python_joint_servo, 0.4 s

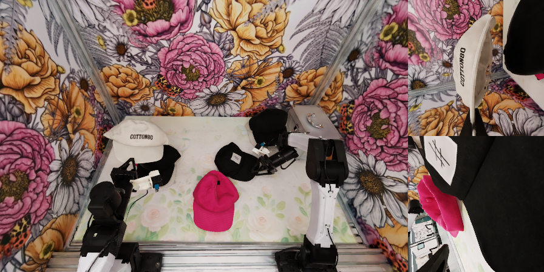R joints -3 135 93 -76 -51 -36, 353 -193 38, -25 80 -55, 20 -52 -83, 67. L joints 0 27 21 -1 -2 97, 275 306 260, 99 2 -11, -11 13 -98, 3. Camera -61 58 795, 64 -1 -76, -1 -100 0
right.servo_j([-0.061, 2.363, 1.628, -1.324, -0.897, -0.634])
right.gripper.move(0.067)
left.servo_j([-0.006, 0.469, 0.375, -0.016, -0.037, 1.698])
left.gripper.move(0.003)

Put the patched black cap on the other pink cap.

right.servo_j([-0.051, 2.334, 1.625, -1.291, -0.895, -0.614])
left.gripper.move(0.000)
